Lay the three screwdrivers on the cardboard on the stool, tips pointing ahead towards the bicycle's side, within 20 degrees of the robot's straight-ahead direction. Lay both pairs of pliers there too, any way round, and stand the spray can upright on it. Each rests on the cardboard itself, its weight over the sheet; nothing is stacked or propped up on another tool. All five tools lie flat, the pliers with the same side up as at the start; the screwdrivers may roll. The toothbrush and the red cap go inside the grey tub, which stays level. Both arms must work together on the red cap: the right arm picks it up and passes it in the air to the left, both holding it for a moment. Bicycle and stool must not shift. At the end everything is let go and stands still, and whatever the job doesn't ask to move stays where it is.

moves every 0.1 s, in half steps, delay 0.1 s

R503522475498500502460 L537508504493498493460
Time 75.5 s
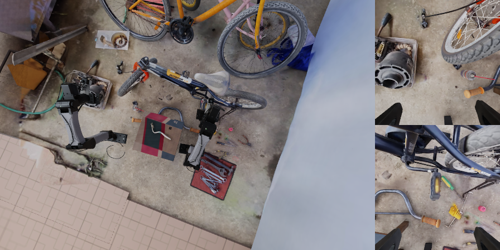C585 R535753292507587548599499487092 L350753320509587548598500481092

R507546451496500504460 L576514510486494483460
R510586430493500513476 L627524504477490476468
R510602428496500521500 L651528497471482471488
R515622454499498530500 L663524478469472473494
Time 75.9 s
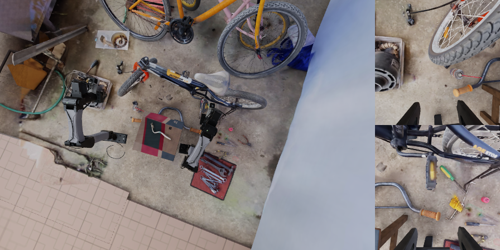C585 R538767281504591540598504481050 L368757320519590539597489478042

R520634482502496536500 L661520464469466475500
R529640509510492535500 L657520444468462482500
R535640526516488532500 L650522435466460486500
R543642541525480521500 L640524418469458491500
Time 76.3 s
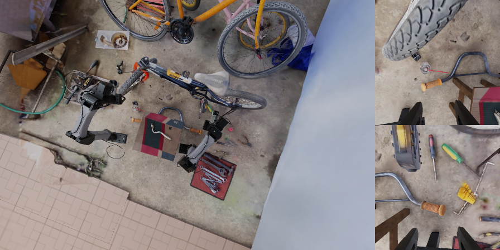C585 R543792276487593536595522476050 L398761312526593525596477487042

R546638551533474510500 L630526407469458495500
R547634563547464493500 L618526390472458499500
R550630571558456481500 L610524385474458503500
R551616581567448468500 L592530385479460506500
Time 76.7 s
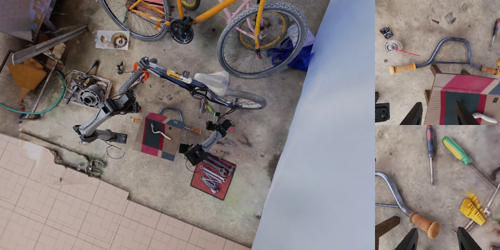C585 R548818280477587543595530490050 L422766294526596514596474500042

R556602588572444460500 L578534390481460510500
R551582597567444454500 L556536407485464512500
R548570601561446453500 L546532422489466513500
R537552598549454456500 L528526444495472511500
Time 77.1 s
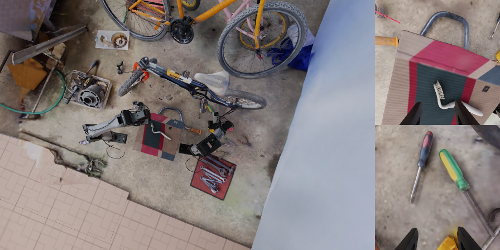C585 R556838291477578559597514519050 L435773276521598507597479513042

R527540596538460461500 L518518460497476510500
R520520586531468468500 L504508481501482508500
R517508575525474475500 L500504496503486506500
R509500547519484486500 L494500505503490506500
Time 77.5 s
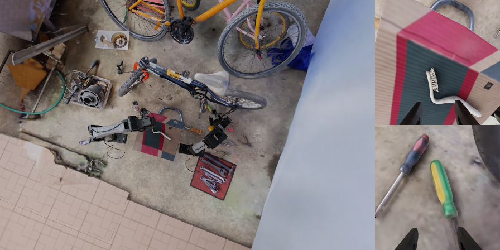C585 R559845301480574564594495534050 L438775270518598507596481520042

R499498530511488495500 L493500505503494506500
R496496519508492499500 L494498505503496506500
R492496515506492501500 L494498503503496506500
R489498513506492503500 L492500503503498506500
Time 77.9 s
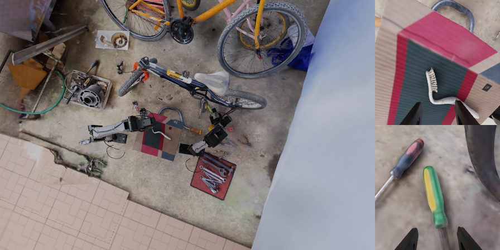C585 R561845304482573566593490536050 L439775271519598508595480522042

R489498511506492503500 L488504499501498506500
R489498511504494504500 L490504499501500506500
R491496507504496504500 L492502497
R494498505 L496502498
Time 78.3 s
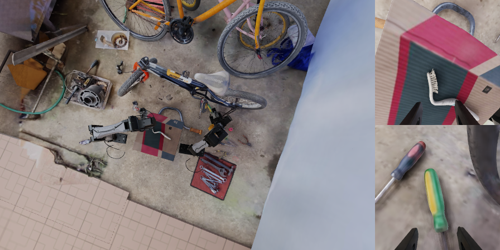C585 R560845305480572567592490538050 L438775271516598509596482523042

hold
hold
hold
hold
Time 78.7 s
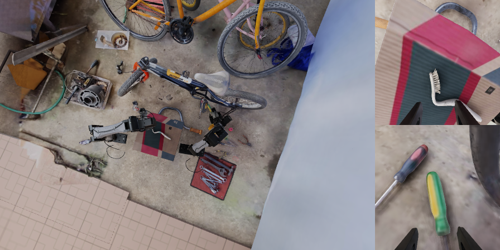C585 R559845305479571567592491539050 L437775271515598509596483523042

hold
R499510510500498500500 L500516500498500504500
R495518523500494500500 L500532498497498508500
R492528533500494500500 L500546498495498511500
R488528536500494498500 L500556498495498511500
R490530533 L502554498497498506500
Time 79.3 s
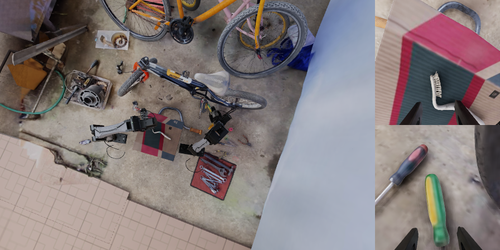C585 R558849309476571567590490543050 L437780270510599507597488523042

R494528533 L508546501
R499526528 L514534500
R501524524 L516528502499500494500
R504520516496506500500 L514522500499500494500
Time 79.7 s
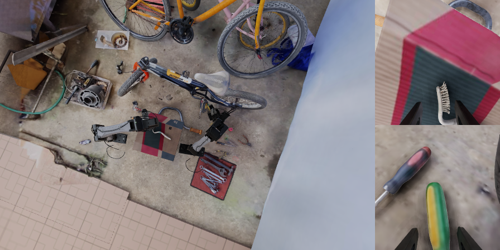C585 R556853314474570567589490545050 L436785271508599507597491524042

R505516511496506498500 L512522501
R505514509496506498500 L510516501
R505514506494506499500 L510514499
R504512504494508499500 L508512499
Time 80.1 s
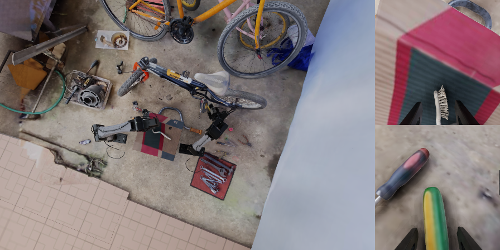C585 R556854316474569567588489545050 L437786271508599507597490524042

R506510499494508499500 L506512499
R506510497494508499500 L506510499
R506510495494508499500 L506510499
R506510495494506501500 L506506499
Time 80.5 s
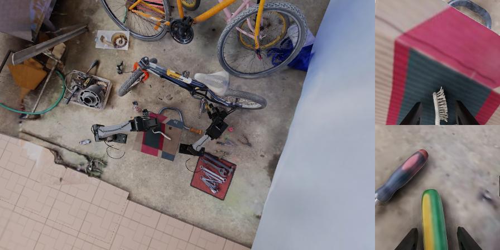C585 R556854317475569568589489545050 L437787271508599507597490524042

R503510494494506501500 L504502500
R502508496496504500500
R500504496
hold
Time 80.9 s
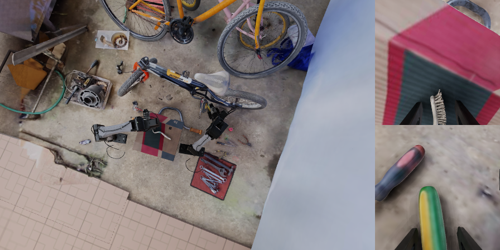C585 R557855317477571567590490542050 L438788271509599507597489524042

R498502498 L500498498
R496502496 L500498496
R496502496 L500498496
R496500496 L498498498
R496500496 L498496498
R496502496
R496500498
hold
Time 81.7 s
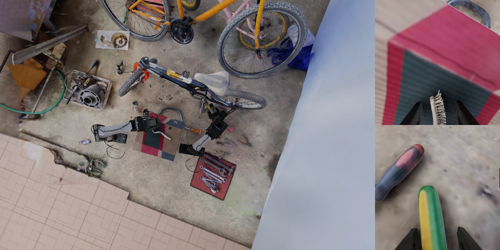C585 R556856316477571567590490542050 L438788271509599507597489524042

hold
hold
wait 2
R500498500500500500460 L500498500500500500460
R500500500500500500460 L500498500500500500460
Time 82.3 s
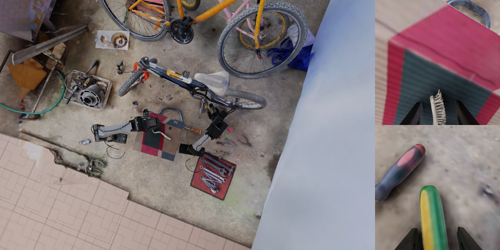C585 R556856316476571567590490542032 L438788271510599507597489524018

R500500500500500500469 L500500500500500500482
R502498500500500500472 L500500500500500500487
R502498500500500500471 L500500500500500500487
R502498500500500500471 L500500500500500500487
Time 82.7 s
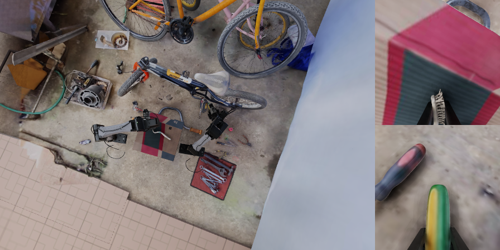C585 R556856316476571566590490542030 L438788271510599507597489524014

R504486496 L500484500
R507472489 L498470500
R515452454498504502490 L489434507503496490490
R523432421497508506490 L476404515508494483490
R514408394486516522490 L431412552513474486490
R497394386480518538490 L396426592515456490490
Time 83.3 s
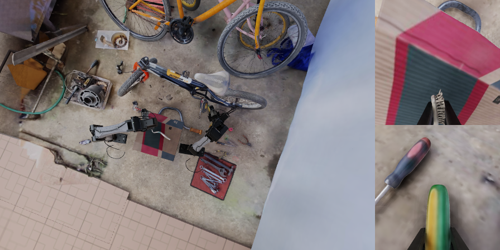C585 R559850306478573564593496537030 L436777272518598509595480525014

R456384382472518554490 L362458618516440500490
R425382376465520566490 L345486622515436510490
R403372376459520567490 L339500607514442517490
R394360379457520563490 L338500599512448517490
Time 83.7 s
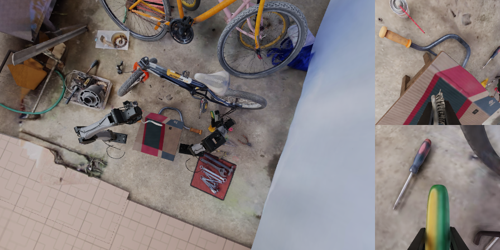C585 R556833290471577557595518524030 L415770290517596520581474553014

R394342395459512547490 L331496590510460517490
R401332407461504529490 L328492582506470515490
R407324424470486503490 L330488578502492514490
R402324433479470488490 L335486573497512510490
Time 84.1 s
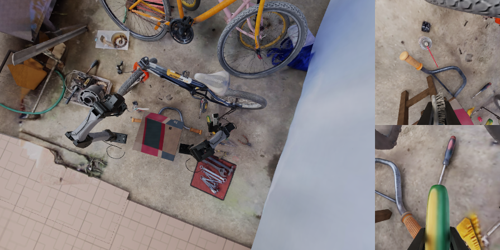C585 R546809279465581548594530518030 L387767306508596528564473572014

R394340450489452477490 L349482573501530506490
R393358458499440470490 L364474576506542499490
R393382466507432469490 L370468581516540498490
R398396471514428468490 L371476587520536502490
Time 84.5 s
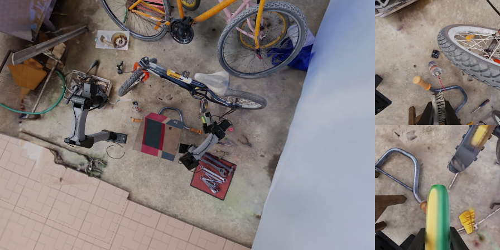C585 R531786277468586540589512544030 L359763318507595531565472571014

R398410473519424472490 L364486582523522505490
R401418477523424475490 L358488583527510509490
R399426475526420481490 L346488582534500514490
R394432474528420485490 L336488583536492518490
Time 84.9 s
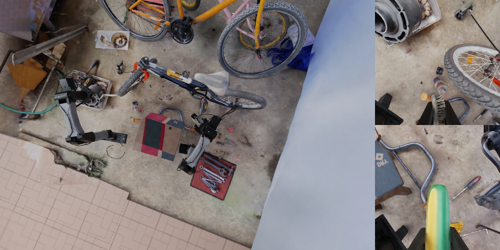C585 R515774277464586537564494577030 L335762325504593537564469570014

R390440470529416493490 L328490580536490520490
R384444467528414499490 L320492579537492522490
R379452459523414507490 L316492577537502528490
R374456454520414514490 L312488578540512532490
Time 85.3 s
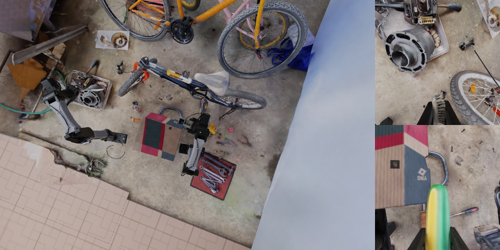C585 R498769275453584527524482595030 L308764330493588548557465574014

R375466446512414519490 L310486578541526540490
R374474440505414524490 L306486580542538548490
R378482433497414525490 L308490578543548558490
R379486427491416525490 L307492576542556566490
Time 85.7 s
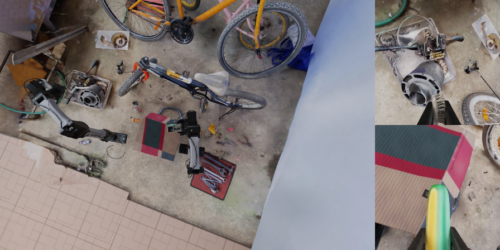C585 R477768267439579503479480596030 L279767336485579560567464564014

R384488419487416524490 L319494569540556570490
R386490414484418522490 L328492564539554574490
R389492410484418520490 L353492553534546571490
R393496407486418518490 L372490547532540567490
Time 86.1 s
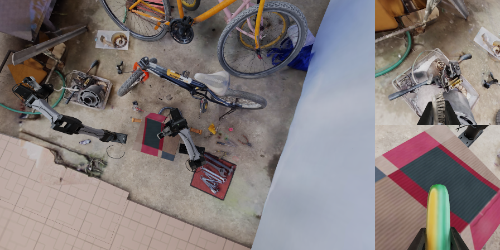C585 R458772255442575467438486577030 L255772342481566573586475545014

R402498413490424515490 L398486538527530557490
R408498420494428515490 L415482532524524550490
R424494432496440515490 L439478527518518538490
R433494441498448514490 L456478523515514528490
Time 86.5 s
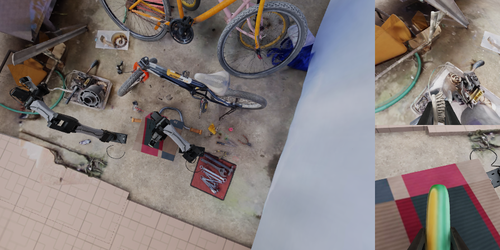C585 R442777242460572443412489546030 L244774344478556580593488534014

R452490451498462514490 L466480520512510521490
R465488460497470512490 L470486518510508517490
R481482474497482510490 L472488515510506515490
R488478485497490508490 L472492515510506513490
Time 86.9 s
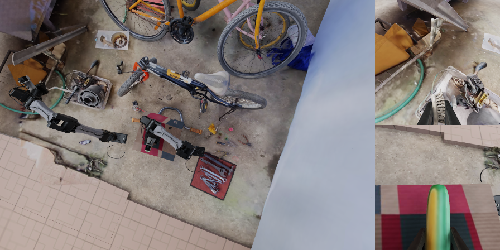C585 R435779236469571437406486530030 L243772345477553581594492532014

R495476493495496509490 L475496511507504511490
R497476492495498507490 L483496508505502507490
R497478492495498507490 L491492505503502506490
R497476492495498507490 L496490502
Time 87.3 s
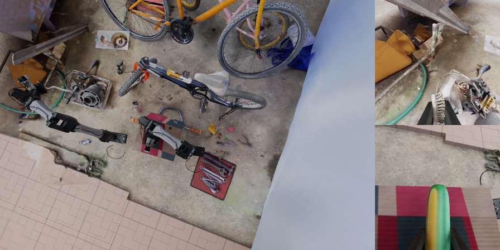C585 R435778236469571437405484529030 L240772346476550583595495530014

R499480492494498505490 L500496502
R503486492494498501490 L502504500
R507492491494500497490 L502506498
R507496493496500496490 L502508498
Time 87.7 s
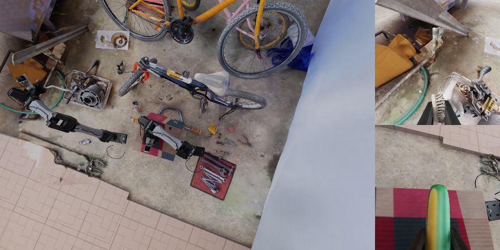C585 R434776235467570436406481528030 L240770347476549584596496529014

R506498495 L502506498
R504500498 L502506498
L502506498
L502506498
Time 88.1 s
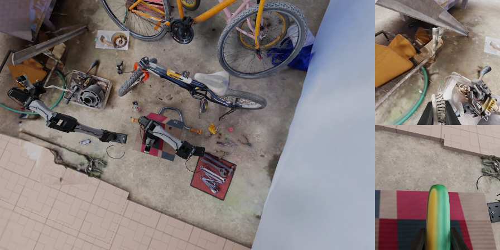C585 R435776235468569435406483528030 L240770347476549584596496529014

L502506498
L502506498
L502506498
L502506498
L502506498
L502506498
L502506498
L502506498
L502506498
L502506498
L502506498
R502512498499500494490 L500522500
R501524494499500488490 L496538500498498500490
R501538492498500484490 L492562503496494500490
R503554494498500478490 L485568506497492506490
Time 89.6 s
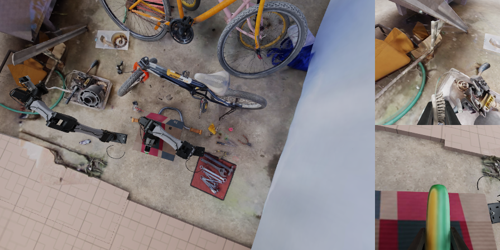C585 R435776233469569434405484527030 L241778346479553582595492530014

R504558498498502480490 L477574509497490510490
R500556504500502486490 L473576513497490512490
R499546506503502492490 L474578517497488512490
R499540508505502493490 L474578517497488512490
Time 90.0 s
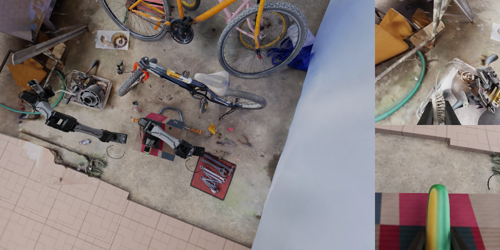C585 R435782232474569432404491528030 L240793344476557579594493534014

R499536508506502495490 L485574512495492513490
R499534508506500495490 L499570512493496509490
R499528506506500495490 L519566508489502507490
R499524508504500496490 L529564507487508506490
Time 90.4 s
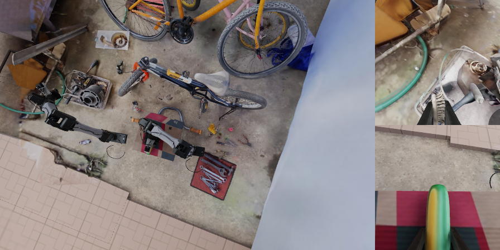C585 R435784232474569433404491528030 L241808342476562574593493537014

R499522506504500496490 L539566504486510504490
R501522506503500494490 L544570501484512500490
R501522506504500496490 L550574498483512496490
R501522506504500496490 L552574498483512494490
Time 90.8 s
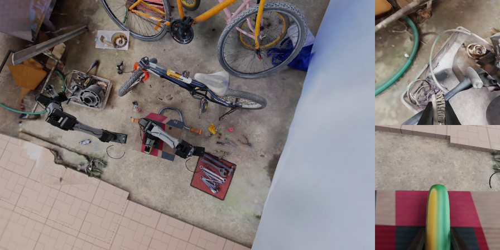C585 R435784232474569433404491528030 L248819340482569570594491533014

R500520504 L558576495486514483490
R500512504 L564578495489514475490
R500506502 L566576495492516467490
L572570496497516460490
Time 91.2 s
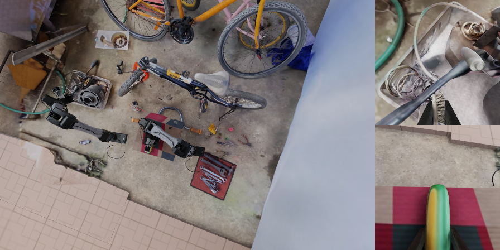C585 R435787233475571434404492528030 L255830338492574566594484529014

L568556498500516462490
L563542501502514466490
L549524505503512473490
L537514508506510479490
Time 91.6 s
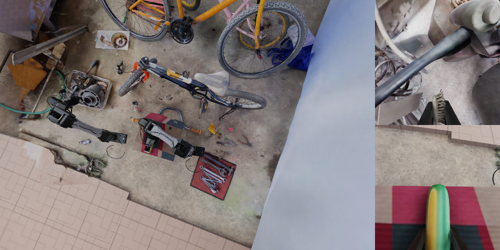C585 R435787233475571434404493528030 L264840336508576565591468525014

L525504509504508485490
L515496510505508491490
L509492511505506493490
L505490511506506495490
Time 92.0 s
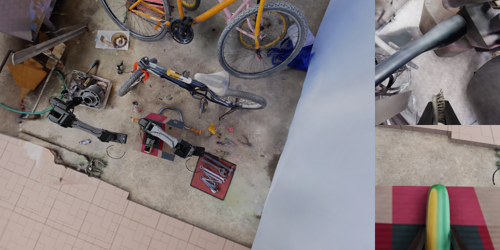C585 R435787233475571434404493528030 L266841336512575565590465524014

L505490511504506496490
L505492509504504498490
L505494507
L507496505
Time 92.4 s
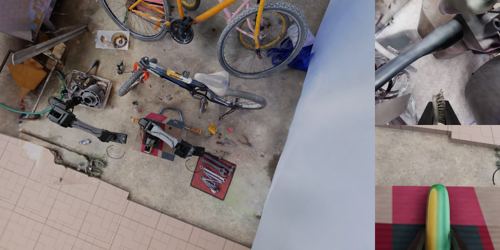C585 R435787233475571434404493528030 L266840337514574566590463522014

L504498504
L504498504
L502498504
hold
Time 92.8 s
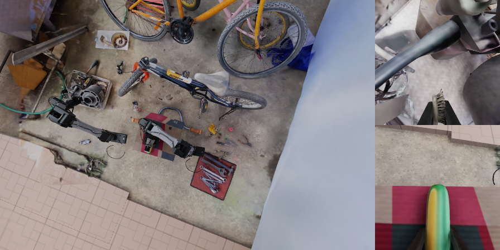C585 R435787233475571434404493528030 L266840337515573566590463522014

hold
R500498500500500500522 L500500500500500500514
R500498500500500500522 L498500500500500500514
R500498500500500500520 L498500500500500500512
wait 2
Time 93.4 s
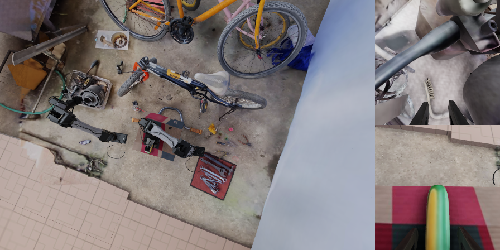C585 R435787233475571434404493528051 L266840337515573566590463521026

hold
hold
R500484500 L492490501501498506500
R500468500 L482480504500496514500
R500428504502502514500 L459454509501492530500
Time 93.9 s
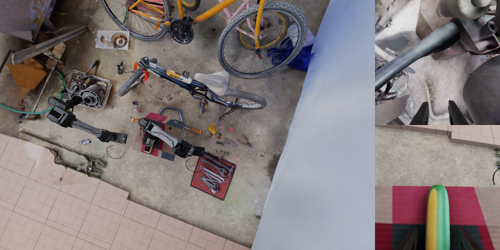C585 R435786233475571434404493528051 L266840337515573566590463521026

R503394508505506528500 L433426514501488548500
R534400536508530519500 L402382523507480562500
R566412565513554507500 L379344532514476571500
R590442586511572491500 L375334534521474562500
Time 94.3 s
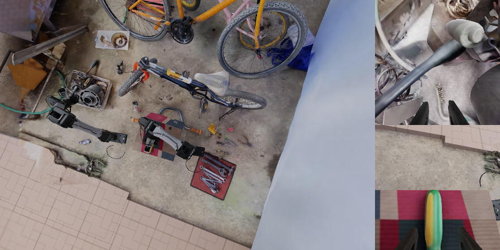C585 R438773238462571441409482537051 L258831339499574567595479524026

R602474587509580477500 L377334534526472551500
R610500582506582467500 L391346531527474541500
R614506580506584465500 L408356525526474533500
R617506575508586467500 L421372515523476528500
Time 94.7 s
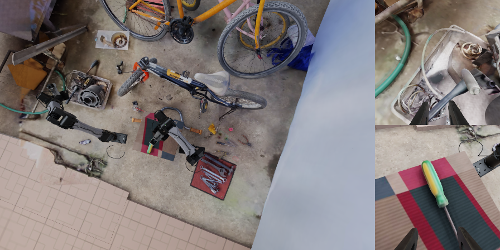C585 R453769252448577463431488572051 L246817345484566573595491529026

R623506571510586467500 L428382508521478524500
R626506564510586467500 L442398503517480522500
R630508562511586469500 L449414496514482521500
R631514554506586467500 L459426493512484519500
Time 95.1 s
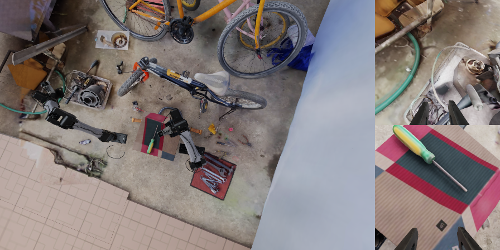C585 R472769263448585491469491595051 L243811348480562576594492532026

R632518547502586468500 L459428493510486519500
R629520540498586468500 L461428492510486519500
R629524534495588470500 L461428492510486519500
R626528524489586473500 L463432496510488519500
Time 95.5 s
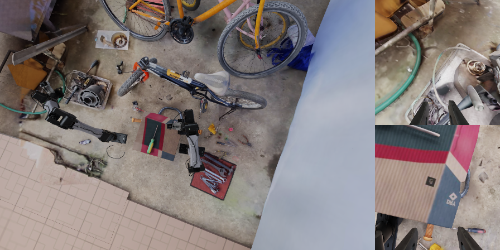C585 R491771270460591510512495599051 L241808347477561576594493534026

R625530520487588473500 L474450499508492515500
R620532513483586476500 L484476502505494509500
R618536509481586478500 L494500501
R615540505478588480500 L500508500
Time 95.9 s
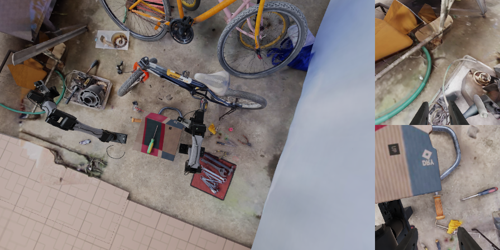C585 R508776271474596514554502584051 L237801347469555577592499538026

R613544505476588483500 L504512500
R609548504474586485500 L506514499
R609548502474586487500 L506514499
R610550498474588487500 L506514499
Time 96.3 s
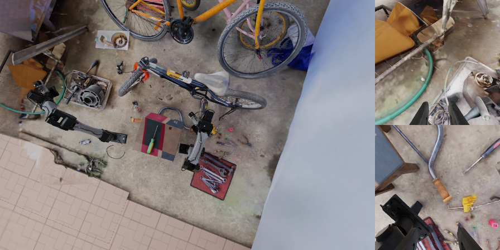C585 R523782270482598507584512552051 L237800347468555577592499538026

R610552494474588487500 L506514499
R610556492474588487500 L506514499
R612558489473586489500 L506512499
R617564489475586489500 L504510500
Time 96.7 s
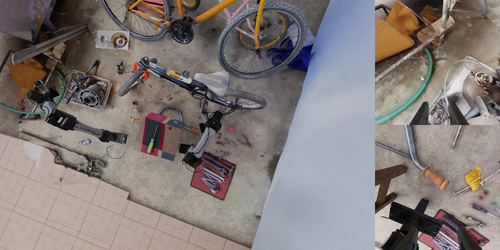C585 R536790267483598498598518508051 L237801347469555577592499538026

R621568488474588487500 L504506502
R634576491476588485500 L502506502
R644584492478588484500 L502504502
R661596498484584480500 L502504502
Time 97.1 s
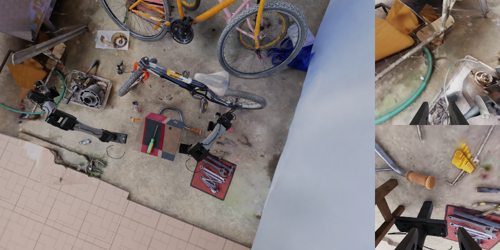C585 R552803265477597491591518462051 L237801347469555577592499538026

R676598506489580473500 L502504502
R683600513496570466500 L502504502
R685604517500562464500 L502504502
R673600517504550461500 L502504502
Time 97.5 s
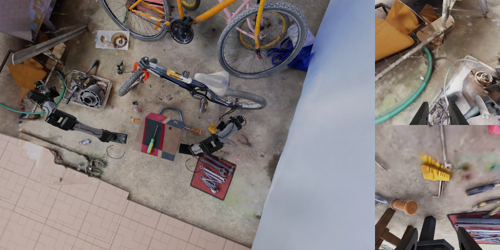C585 R573820265478597494570512430051 L237801347469555577592499538026

R665596519506542461500 L502504500
R647582516506534463500 L502504500
R635570515504528463500 L502504500
R614554507502522468500
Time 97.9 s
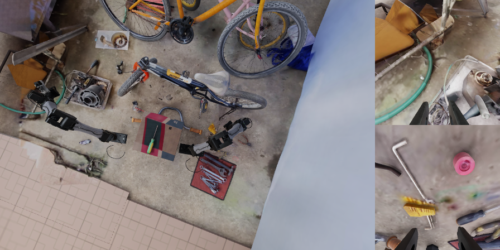C585 R589834268486599500557508418051 L237801347469556577592499538026

R597542503503518472500
R576524497501512476500
R562512493500508480500
R551504492498506482500
